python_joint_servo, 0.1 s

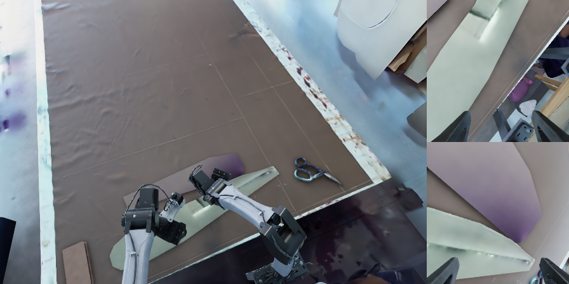R joints 26 105 75 -42 29 -25, 393 -126 97, 45 -31 -84, 59 -60 54, 91. L joints -17 92 85 -79 21 28, 262 89 185, -5 -35 -93, -71 -64 28, 71. Camera 68 22 1063, 47 -18 -86, -36 -93 0
right.servo_j([0.450, 1.828, 1.313, -0.731, 0.509, -0.439])
right.gripper.move(0.091)
left.servo_j([-0.297, 1.598, 1.478, -1.382, 0.374, 0.495])
left.gripper.move(0.071)

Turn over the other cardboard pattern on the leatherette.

right.servo_j([0.440, 1.851, 1.340, -0.784, 0.503, -0.375])
right.gripper.move(0.092)
left.servo_j([-0.315, 1.621, 1.507, -1.397, 0.368, 0.544])
left.gripper.move(0.070)
